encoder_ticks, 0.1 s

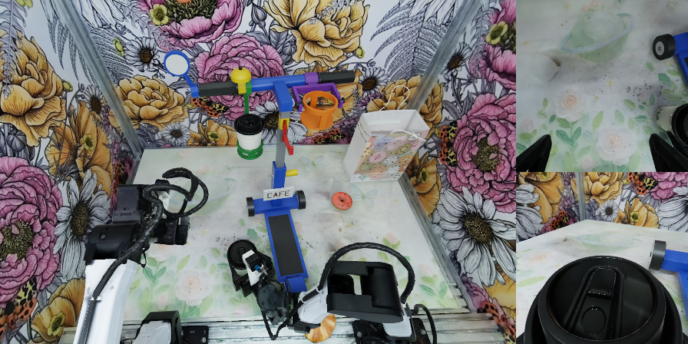R joints 80 119 41 66 49 9, 197 105 79, 85 50 -14, 51 -86 0, 80. L joints 2 54 66 -67 5 8, 234 296 236, 57 -8 -82, -14 -99 0, 94. Camera -109 72 860, 64 -2 -77, -3 -100 0
2961,3401,2512,2798,2611,2154,80,2067,2667,2795,1289,2105,2135,94

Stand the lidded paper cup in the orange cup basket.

2961,3334,2515,2726,2611,2153,78,2067,2667,2795,1289,2105,2135,94
